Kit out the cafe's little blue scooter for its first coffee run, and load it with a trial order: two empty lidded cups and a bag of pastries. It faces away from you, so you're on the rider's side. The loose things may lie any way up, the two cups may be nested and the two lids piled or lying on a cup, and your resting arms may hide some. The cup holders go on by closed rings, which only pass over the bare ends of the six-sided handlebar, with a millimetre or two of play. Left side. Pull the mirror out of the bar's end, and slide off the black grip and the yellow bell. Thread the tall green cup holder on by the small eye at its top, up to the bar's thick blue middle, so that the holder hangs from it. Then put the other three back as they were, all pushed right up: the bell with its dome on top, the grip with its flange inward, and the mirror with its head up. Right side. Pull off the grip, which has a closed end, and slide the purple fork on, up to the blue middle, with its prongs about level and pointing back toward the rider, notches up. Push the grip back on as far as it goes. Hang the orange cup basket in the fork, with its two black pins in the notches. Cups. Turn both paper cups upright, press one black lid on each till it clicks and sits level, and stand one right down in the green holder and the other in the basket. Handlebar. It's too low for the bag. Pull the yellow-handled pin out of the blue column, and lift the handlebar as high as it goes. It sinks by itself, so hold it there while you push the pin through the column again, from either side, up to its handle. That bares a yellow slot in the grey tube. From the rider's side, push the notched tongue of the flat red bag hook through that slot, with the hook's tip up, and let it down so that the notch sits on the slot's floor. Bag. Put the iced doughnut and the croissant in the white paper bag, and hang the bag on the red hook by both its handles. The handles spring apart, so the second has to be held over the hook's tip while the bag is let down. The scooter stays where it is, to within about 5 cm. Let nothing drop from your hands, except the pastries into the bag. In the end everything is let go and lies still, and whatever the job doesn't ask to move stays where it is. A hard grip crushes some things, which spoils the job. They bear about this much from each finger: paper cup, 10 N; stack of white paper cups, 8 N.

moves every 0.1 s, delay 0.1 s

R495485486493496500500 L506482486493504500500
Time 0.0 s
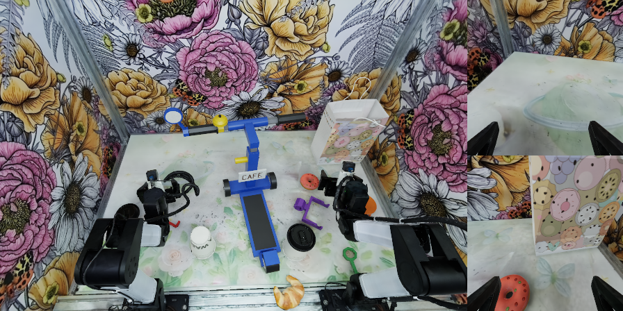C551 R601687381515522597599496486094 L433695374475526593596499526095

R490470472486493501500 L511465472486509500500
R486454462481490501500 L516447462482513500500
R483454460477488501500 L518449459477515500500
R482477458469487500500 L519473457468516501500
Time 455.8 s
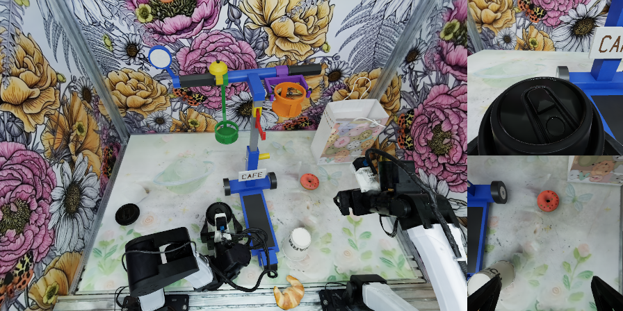C551 R591664339491581557599500517093 L491700341483513598599501517091

L499506502
L498507501
L497507501
L497507501
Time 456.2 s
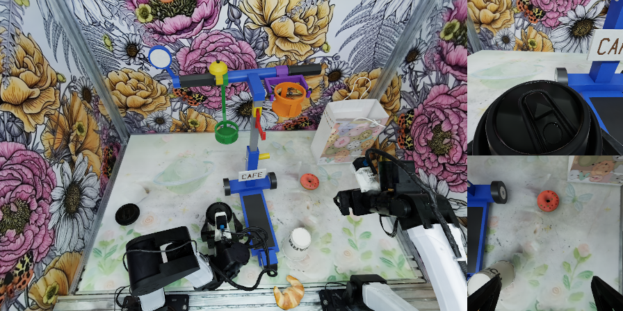C551 R591664339491581557599500517093 L491700341484513598599500516091

L498506501
L500503501
hold
hold
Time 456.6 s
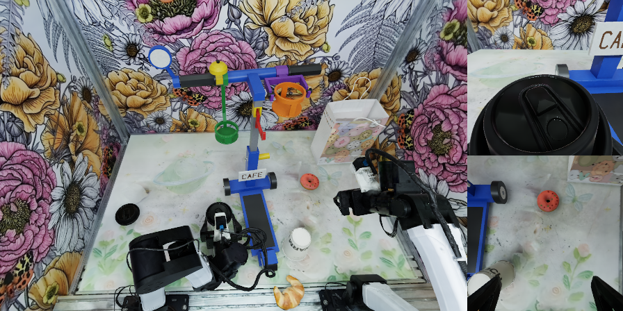C551 R591664339491581557599500517093 L491701341486514598599502514091

hold
hold
hold
L499500500500499500495
L499500500500499500495
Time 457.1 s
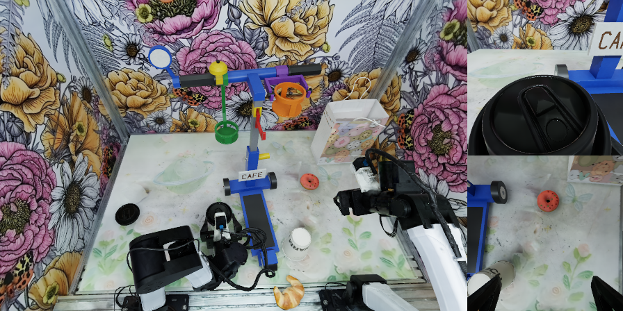C551 R591664339491581557599500517093 L491701341486514598599501514090

L499500500500499500495
L499500500500499500495
L499500500500499500495
L500499500500499500495
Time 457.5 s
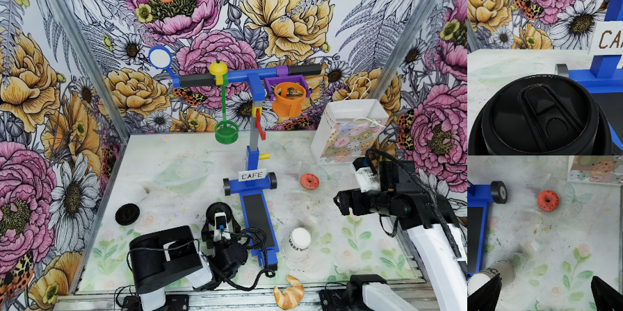C551 R591664339491581557599500517093 L491702341486514598599502514082

L500499500500500500495
hold
L501497500
L500497500
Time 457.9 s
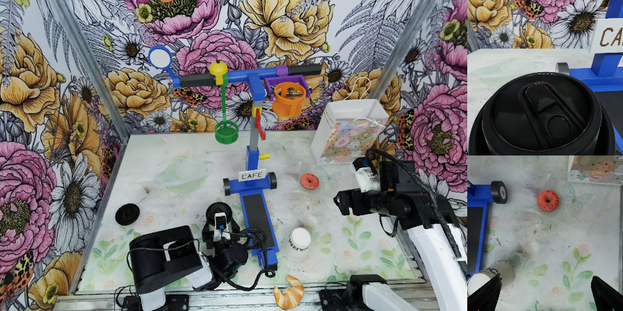C551 R591664339491581557599500517093 L491702341485515598599503514078

L500497500
L501497500501500499495
L500498501501500499495
L500498500501500499495
L500498500500500499509
hold
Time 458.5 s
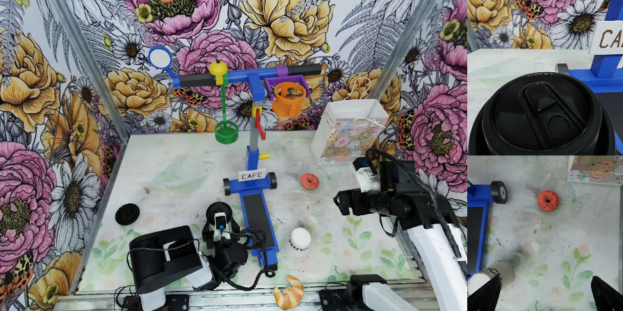C551 R591664339491581557599500517093 L491702341485514598599502514078

L500491500
L500484500
L500475500
L501471501
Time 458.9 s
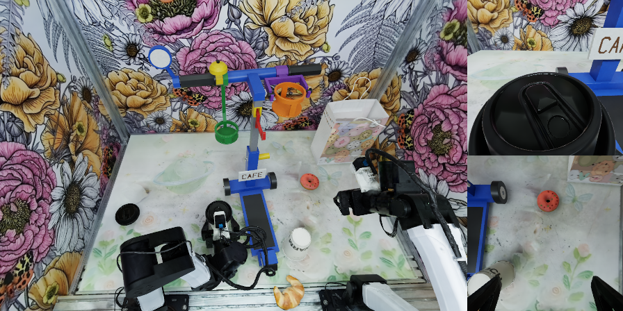C551 R591664339491581557599500517093 L491697341486514598599500514078

L501481501
L501493501499500503500
L500504500498500505500
L500505500498500504500
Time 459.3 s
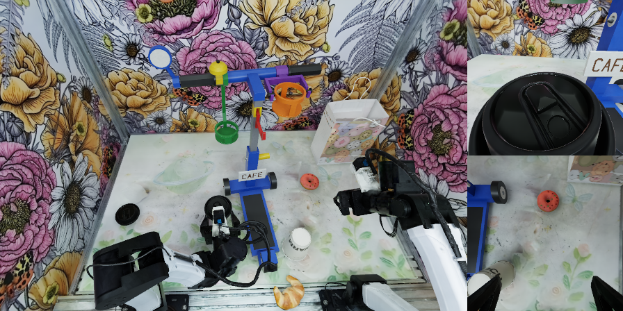C551 R591664339491581557599500517093 L491691341486513598599499514078

L501504500499500503500
L501503500
L502502501
L501501501
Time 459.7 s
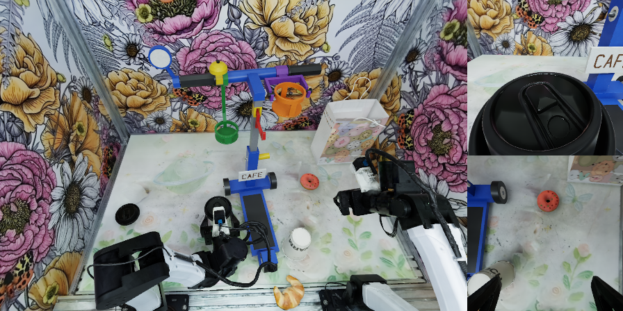C551 R591664339491581557599500517093 L491692341486514598599501514078

hold
L501498501
L501498500
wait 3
L502481512501505500500
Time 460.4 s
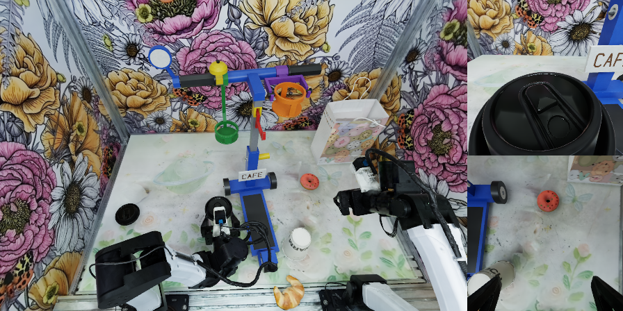C551 R591664339491581557599500517093 L491692341486514598599501514078

L504464523503511500500
L507448532504517499500
L514440534506523499500
L520440533505526501500
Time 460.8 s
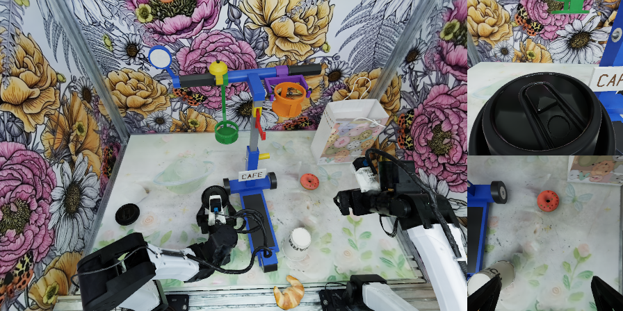C551 R591664339491581557599500517093 L488680350491511599600499509078

L523443532505528503500
L524447531504529504500
L525451529503530505500
L524471516501525505500
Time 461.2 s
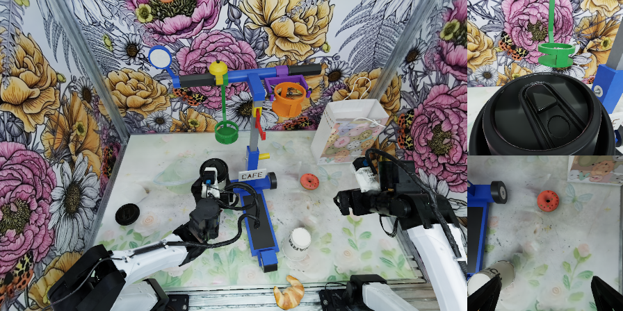C551 R591664339491581557599500517093 L489660364508504600600498492078

L523488503499519504500
L519502494498514504500
L513502494499510502500
L510498494500507501500
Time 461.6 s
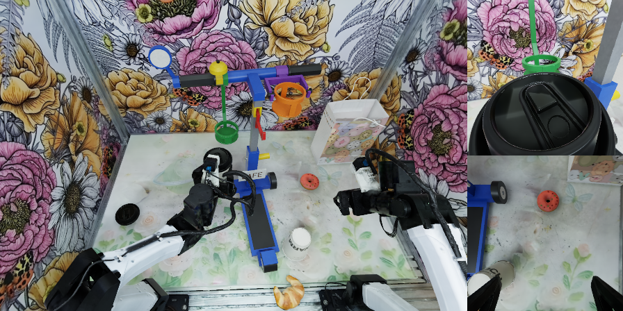C551 R591664339491581557599500517093 L492658366520505598598502480078

L508496495500506500500
L506496495501504499500
L503496497
L501497499
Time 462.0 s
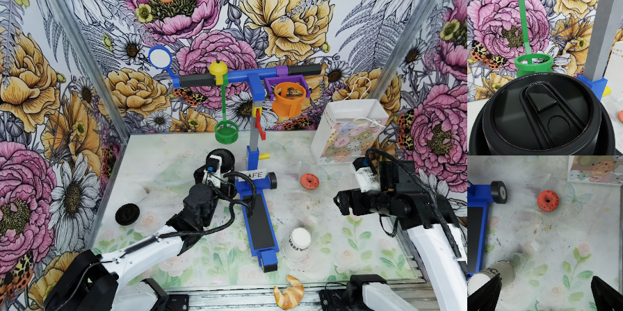C551 R591664339491581557599500517093 L494657365524506597597502476078

L500498500
hold
hold
hold
